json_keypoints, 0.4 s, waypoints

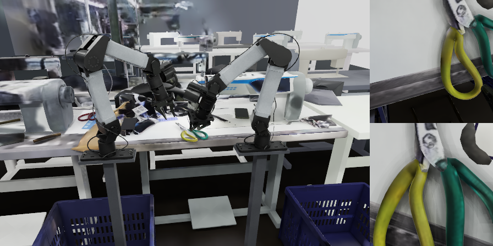R 129 -51 49, 42 25 -87, 35 -93 -10, 35. L 148 59 107, 0 -34 -94, -4 -94 34, 35. Camera -914 86 510, 92 -8 -38, -9 -100 -1
{"right": {"points": [78.7, -81.3, 153.5, 119.9, -25.5, 51.8, 139.0, -77.0, 46.2]}, "left": {"points": [148.7, 100.5, 219.4, 147.5, 33.2, 116.2, 149.5, 85.1, 97.2]}}

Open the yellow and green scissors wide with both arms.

{"right": {"points": [82.6, -128.5, 148.5, 142.7, -64.4, 62.1, 160.5, -117.2, 53.7]}, "left": {"points": [142.2, 48.7, 174.3, 136.6, -20.1, 72.4, 133.8, 31.3, 52.7]}}
